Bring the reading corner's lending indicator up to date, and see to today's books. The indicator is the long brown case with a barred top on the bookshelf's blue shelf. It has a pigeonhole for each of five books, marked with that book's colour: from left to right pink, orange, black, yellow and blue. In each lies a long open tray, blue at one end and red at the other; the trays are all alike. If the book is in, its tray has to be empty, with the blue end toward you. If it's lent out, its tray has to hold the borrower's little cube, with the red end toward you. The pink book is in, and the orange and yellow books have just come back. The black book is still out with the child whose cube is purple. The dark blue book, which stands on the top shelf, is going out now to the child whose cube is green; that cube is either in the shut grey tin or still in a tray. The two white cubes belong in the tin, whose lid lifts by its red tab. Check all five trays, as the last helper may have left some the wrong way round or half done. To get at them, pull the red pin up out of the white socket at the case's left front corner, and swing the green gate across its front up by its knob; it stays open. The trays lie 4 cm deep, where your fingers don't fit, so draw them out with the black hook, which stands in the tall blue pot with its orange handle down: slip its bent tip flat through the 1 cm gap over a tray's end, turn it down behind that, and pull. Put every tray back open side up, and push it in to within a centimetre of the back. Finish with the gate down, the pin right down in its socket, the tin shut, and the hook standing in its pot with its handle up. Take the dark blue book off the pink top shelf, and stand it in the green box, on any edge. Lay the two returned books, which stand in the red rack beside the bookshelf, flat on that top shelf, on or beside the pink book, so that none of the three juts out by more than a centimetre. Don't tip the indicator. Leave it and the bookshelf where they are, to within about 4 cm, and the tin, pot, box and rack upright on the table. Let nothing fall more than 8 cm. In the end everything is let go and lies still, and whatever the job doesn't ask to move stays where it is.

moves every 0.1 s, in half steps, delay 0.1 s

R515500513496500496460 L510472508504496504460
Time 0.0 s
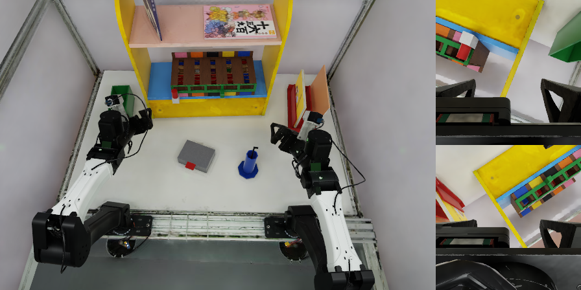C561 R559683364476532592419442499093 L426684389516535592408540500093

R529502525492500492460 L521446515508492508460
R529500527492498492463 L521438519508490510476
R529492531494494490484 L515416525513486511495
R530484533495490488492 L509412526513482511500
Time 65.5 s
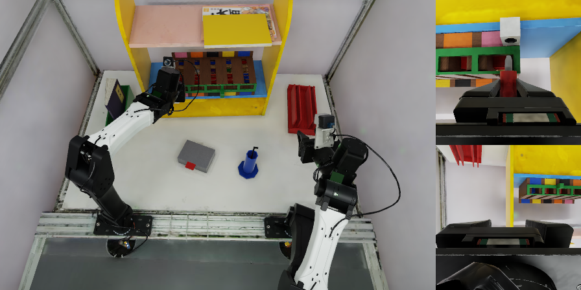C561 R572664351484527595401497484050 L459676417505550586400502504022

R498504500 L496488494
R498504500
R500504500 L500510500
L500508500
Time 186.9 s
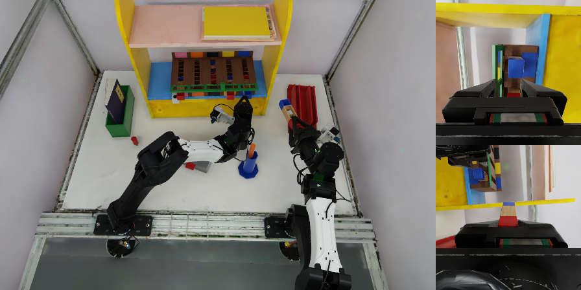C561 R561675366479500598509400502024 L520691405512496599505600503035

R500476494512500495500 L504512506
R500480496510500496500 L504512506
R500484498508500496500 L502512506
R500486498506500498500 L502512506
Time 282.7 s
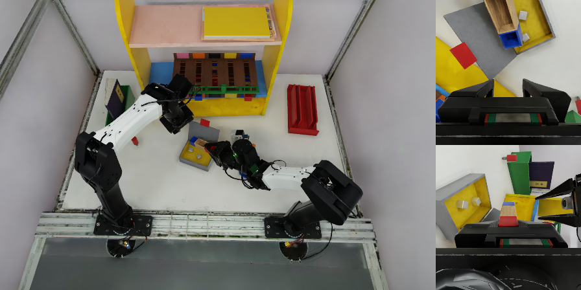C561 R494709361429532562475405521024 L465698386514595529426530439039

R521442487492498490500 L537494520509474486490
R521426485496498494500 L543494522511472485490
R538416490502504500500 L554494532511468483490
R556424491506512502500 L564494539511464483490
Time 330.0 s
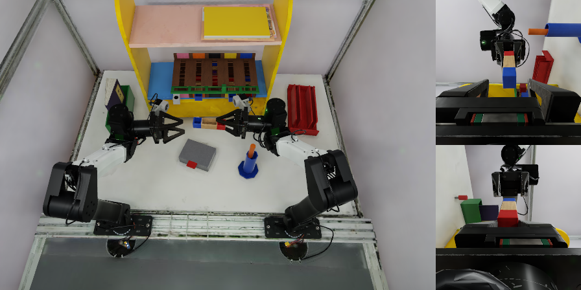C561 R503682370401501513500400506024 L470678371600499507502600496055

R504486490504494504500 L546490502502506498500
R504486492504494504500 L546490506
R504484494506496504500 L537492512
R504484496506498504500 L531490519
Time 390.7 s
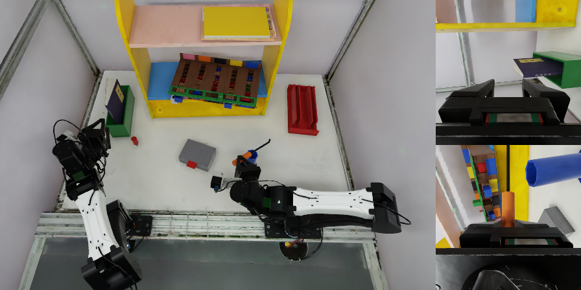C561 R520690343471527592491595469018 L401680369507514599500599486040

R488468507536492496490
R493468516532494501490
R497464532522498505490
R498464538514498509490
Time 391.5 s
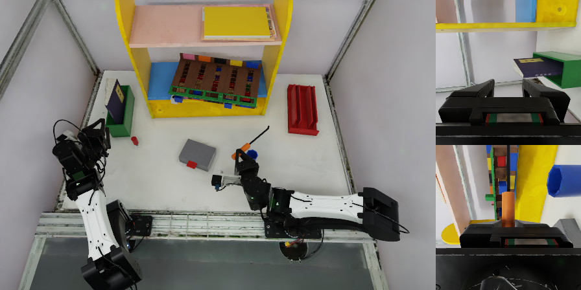C561 R520688349468512594500599487018 L401680369507514599500599486040

R497486518504496508490
R497486518504498508490
R497486516502498508490
R497486512502498510490
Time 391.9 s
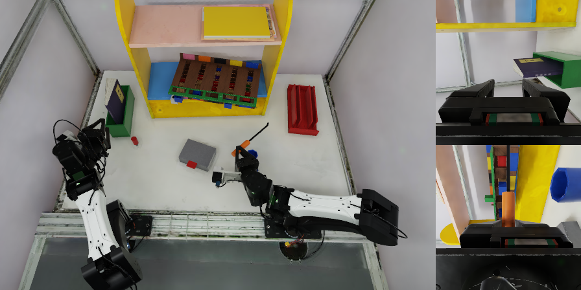C561 R520689352467512594501599487018 L401680369507514599500599486040

R496484508504498510490
R496482504504498510490
R496482502504500510490
R498484502504500510490
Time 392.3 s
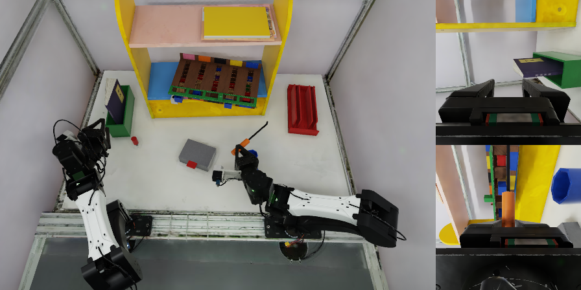C561 R520689353466512593501599487018 L401680369507514599500599486040

R500484502504500510490
R500484502504500510490
R500486502502502508490
R500486502502502508490
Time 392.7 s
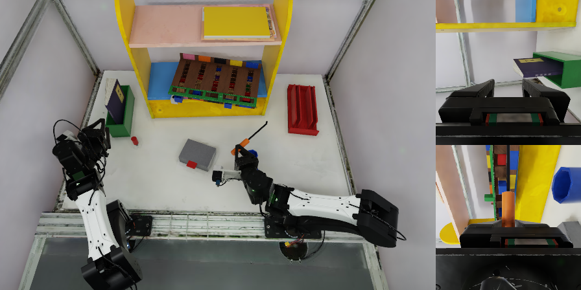C561 R519689353465512593501599487018 L401680369507514599500599486040

R502486502502502508490
R502484502504502508490
R502484502504502508490
R500484502502502508490
R502484502502502510490
R500484502502502510490
R502484502502502510490
R502486502502502510490
R502484502502502510490
R502484502502502510490
R500484502502502510490
R500484502502502510490
R500484502502502510490
R500484502502502510490
R502484502502502510490
R502486502502502510490
R500486502502502508490
R500486502502502508490
R502486502502502508490
R502486502502502508490
R505486518502502508490
R508486534502502508490
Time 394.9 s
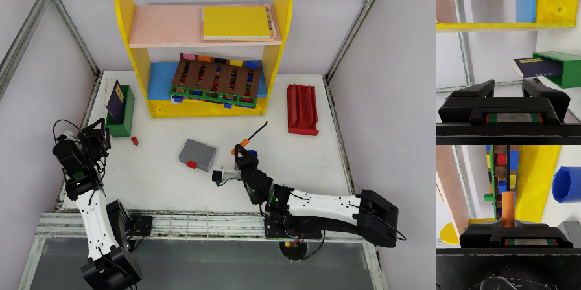C561 R519689353465512593501599487018 L401680369507514599500599486040

R508486552504500508490
R503486558504496506490
R497480560504492506490
R491472558506490508490
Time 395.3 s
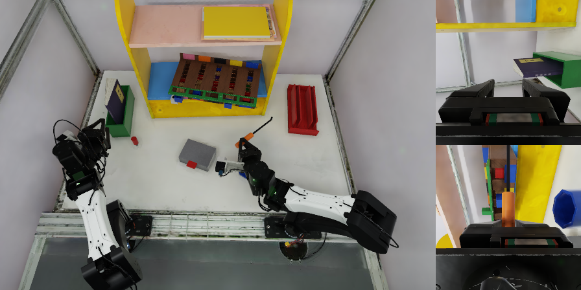C561 R524691362471514595500599486018 L401680369507514599500599486040

R487464557508490510490
R484464553510490510490
R486464547510490510490
R488464543510490508490
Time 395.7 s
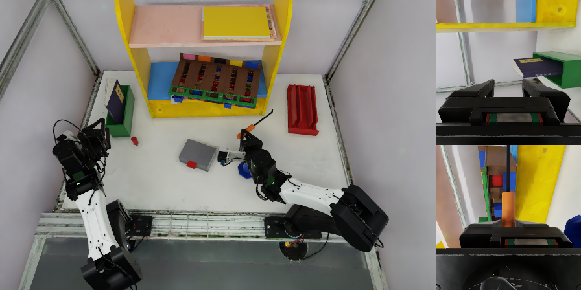C561 R525691371470515594500599484018 L401680369507514599500599486040

R488462539510492508490
R488464535510492508490
R487468523510492508490
R489470513510494506490
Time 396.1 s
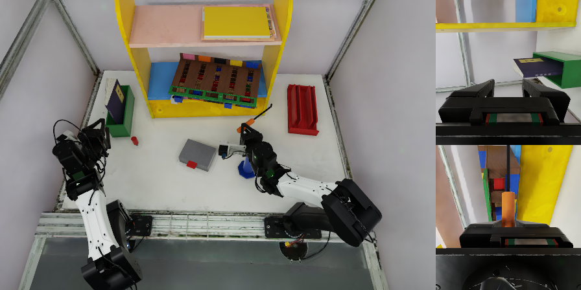C561 R526691377469514594499599485018 L401680369507514599500599486040

R488470507510496506490
R490470504508496506490
R485472479508498504490
R482474451508498504490
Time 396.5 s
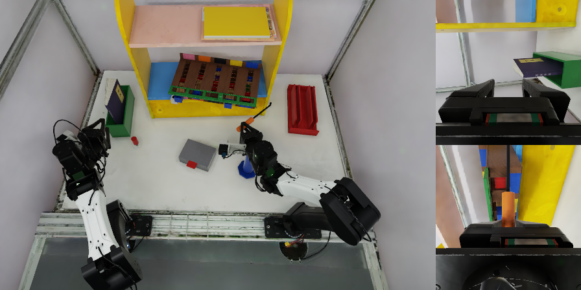C561 R525690377467513594498599485018 L401680369507514599500599486040

R481476425506498504490
R490488414
R503504442500508498490
R508512446496512496490
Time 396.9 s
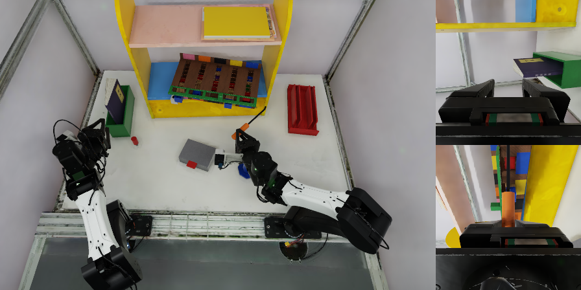C561 R520685365461508592496599490018 L401680369507514599500599486040

R509516442496512496490
R511506439490514502490
R518496451486518509490
R529490479477524513490
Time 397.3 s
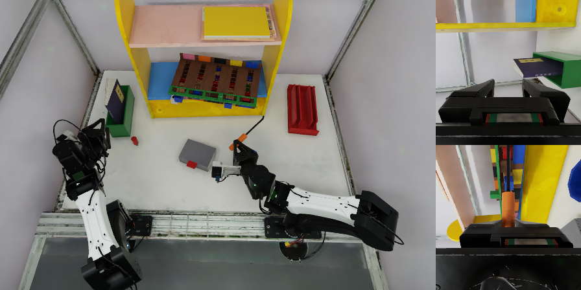C561 R518686355461510592496599488018 L401680369507514599500599486040

R530480493473526519490
R530474501469526523490
R528480499465524526490
R528484495461522524490
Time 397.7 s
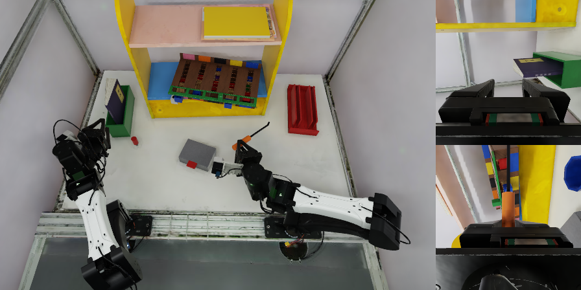C561 R521681353469517593483596477018 L401680369507514599500599486040

R530484495459524526490
R532486495459524526490
R530492493457524526490
R532494493455522526490
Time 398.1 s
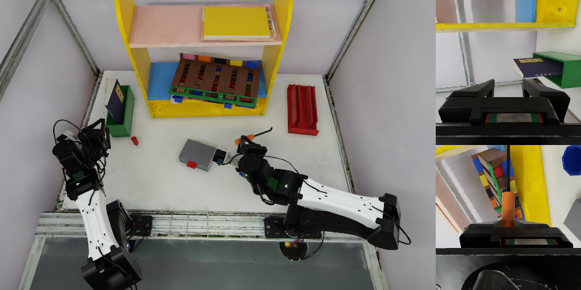C561 R523674354474529592466586463018 L401680369507514599500599486040

R530490491455520528490
R530488489455520528490
R525488487455520528490
R523490485455520528490
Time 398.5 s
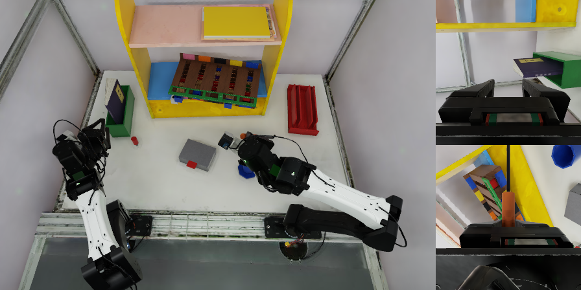C561 R527670354478543587449571452018 L401680369507514599500599486040

R523488485453520528490
R523488483453518528490
R521484483453518530490
R519486479455516530490
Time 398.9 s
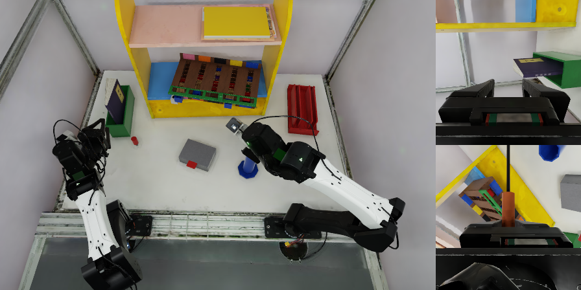C561 R531665355478557580433551446018 L401680369507514599500599486040

R517486477453516530490
R517486477453516530490
R515482477453516530490
R513484475453514530490
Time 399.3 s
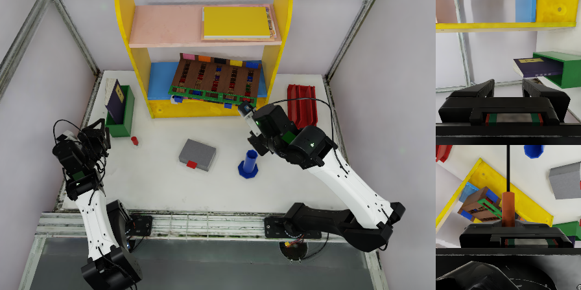C561 R534660355476567570421528446018 L401680369507514599500599486040

R511482473453514530490
R505498478457510522490
R499514482461506516490
R497526484464504510490
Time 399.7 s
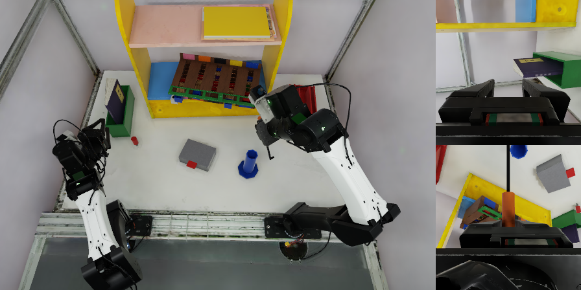C561 R537656355472574561414509450018 L401680369507514599500599486040

R497520484474502505490
R497508486484500505490
R497500486492498502490
R500498490
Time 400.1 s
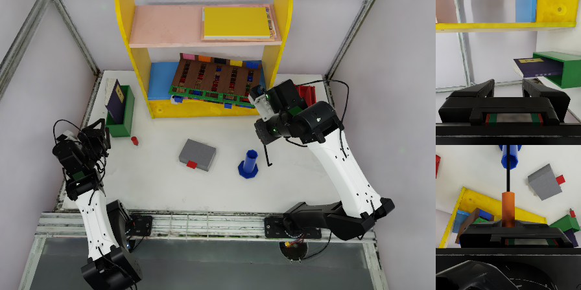C561 R537659355471581551413499451018 L401680369507514599500599486040

R502498492
R500498494
R500498494
R500498494
R500498494
R500498494
R500498494
R502498494
R500500494
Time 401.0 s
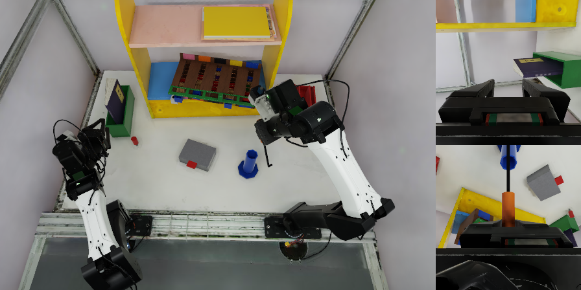C561 R537659354470581550413499451018 L401680369507514599500599486040

R500500496
R500500496
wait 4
R496508494508496494490
R492518492517490485490
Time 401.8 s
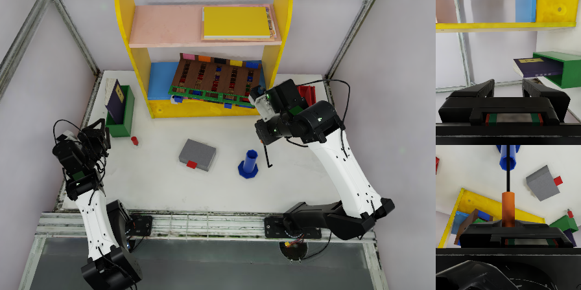C561 R537659354470581550413498451018 L401680369507514599500599486040

R490528492527486477490
R490526498539484474490
R492520508547486472490
R493516512551486472490
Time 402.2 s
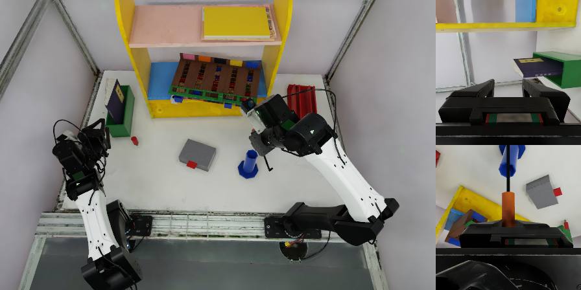C561 R534664350473581552418508444018 L401680369507514599500599486040

R491512516553486472490
R491512518553486472490
R491510518553486472490
R491508516553488472490
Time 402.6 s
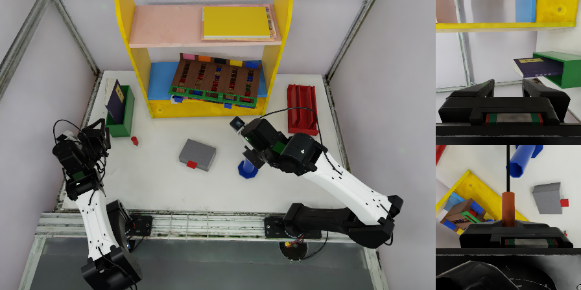C561 R531669348477573564428531438018 L401680369507514599500599486040

R491506514555488471490
R491506512555486471490
R493506512555486471490
R493504512555488473490
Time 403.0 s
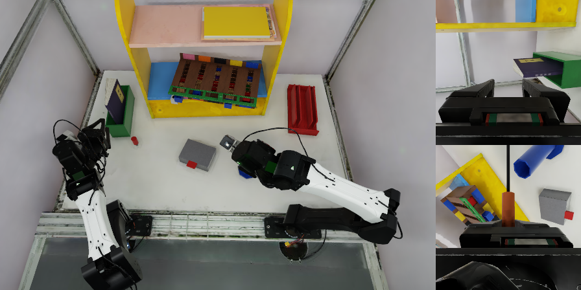C561 R527675346479561577445557439018 L401680369507514599500599486040

R490502510555488473490
R488502509553488476490
R488500507553486476490
R488500505553486476490
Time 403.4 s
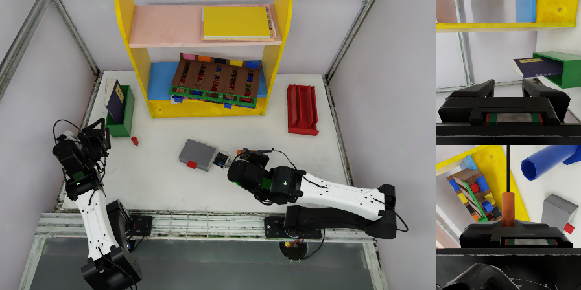C561 R524680345477547585462576448018 L401680369507514599500599486040

R488498503553486476490
R486498501551488476490
R486494501549488480490
R488492501545490482490
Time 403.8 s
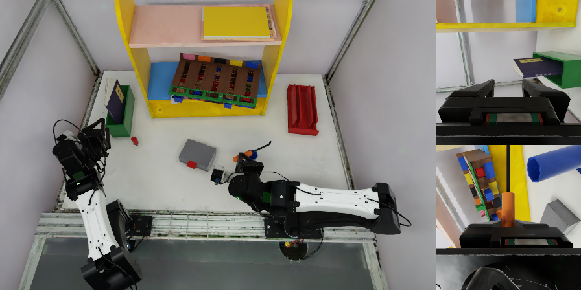C561 R521685344473534590478589460018 L401680369507514599500599486040

R490488500543492486490
R490486498539492488490
R494484508536494490490
R499482518530494493490
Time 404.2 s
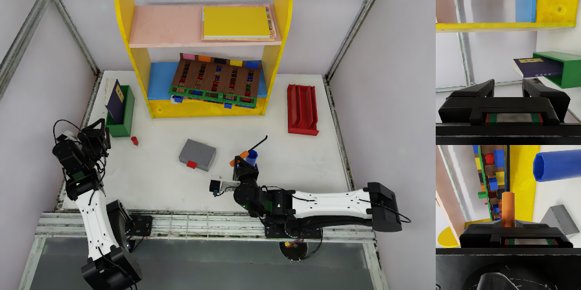C561 R518689342467520592495597477018 L401680369507514599500599486040

R503478532522498499490
R506478538514500503490
R504482536510498506490
R501488526506496504490
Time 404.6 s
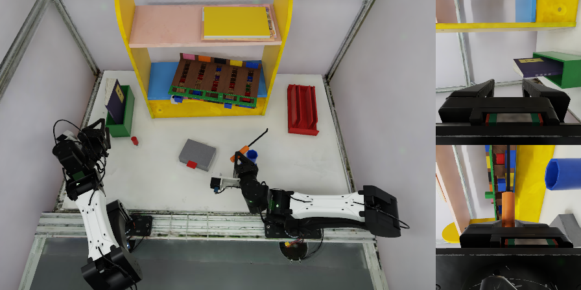C561 R519688347468512594498599486018 L401680369507514599500599486040

R499494520504494502490
R499496516504496502490
R501498516
R503498516
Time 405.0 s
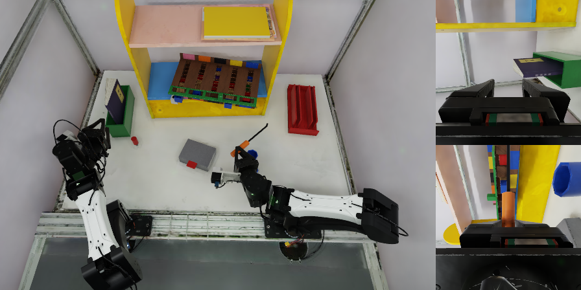C561 R519687351467512594499599487018 L401680369507514599500599486040

R505496516
R505496512504498504490
R502498506
hold
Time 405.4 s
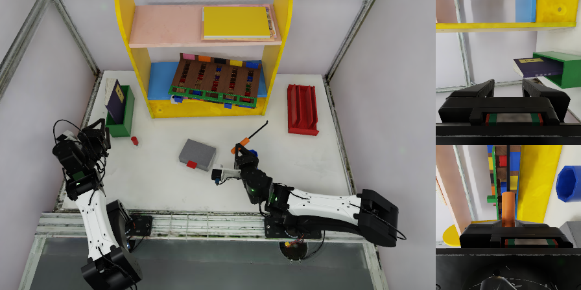C561 R519687353467511594498599487018 L401680369507514599500599486040

hold
R504500500
R506500500
R506500500
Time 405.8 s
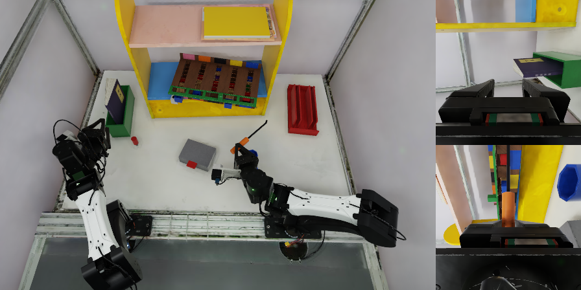C561 R519687353466511593498599488018 L401680369507514599500599486040

R504498500
R506498502
R504500500
R504500500
R504498500
R504500500
R504500500
R507500516
R509500532
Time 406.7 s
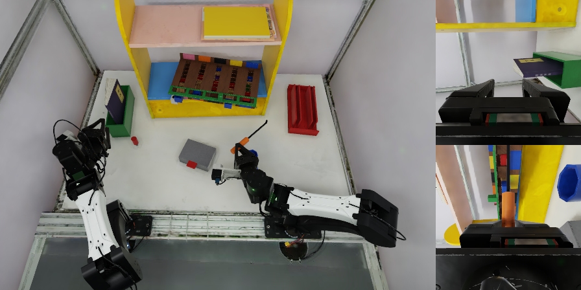C561 R519687353466510593498599488018 L401680369507514599500599486040

R514498551
R511494558
R503488560504494506490
R497480560506492508490
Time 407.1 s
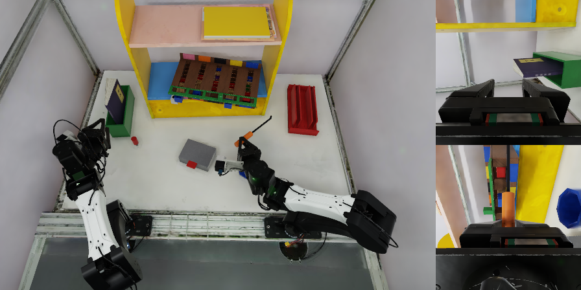C561 R523690362470513595500599486018 L401680369507514599500599486040

R491470556508490510490
R488462553510490510490
R488460547510490510490
R490462543510492510490
